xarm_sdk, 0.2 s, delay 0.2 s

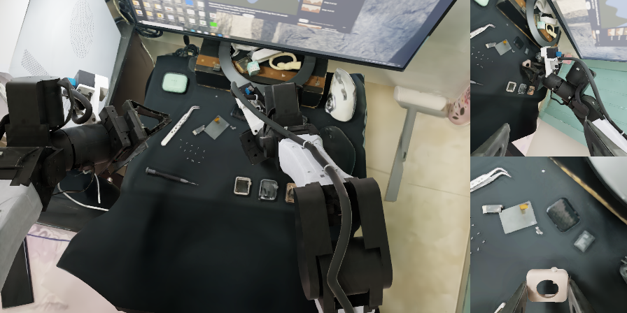R 480 -28 52, 30 33 -90, 61 -79 -8, 38. L 388 133 287, 48 -63 -61, 30 -54 79, 77. Camera 173 -28 949, 28 4 -96, 13 -99 0
right.set_servo_cartesian([480.1, -28.0, 52.0, -174.6, -25.8, 35.2])
right.set_gripper_position(356)
left.set_servo_cartesian([387.5, 133.5, 286.8, 127.8, -3.9, 34.4])
left.set_gripper_position(708)

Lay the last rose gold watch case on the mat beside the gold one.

right.set_servo_cartesian([458.8, -26.8, 105.5, -150.3, -40.8, 22.0])
right.set_gripper_position(302)
left.set_servo_cartesian([395.8, 89.0, 230.1, 120.0, 18.0, 34.7])
left.set_gripper_position(664)
